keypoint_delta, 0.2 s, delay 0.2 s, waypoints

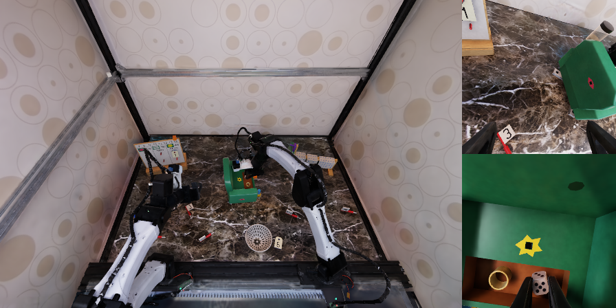R 85 820 539, -39 91 -10, -22 1 97, 15. L -168 709 409, 31 60 74, 93 -34 -11, 95. Camera 884, 0 77 64, 100 -1 0

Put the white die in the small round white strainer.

R517416425521509515524509484 L500500500
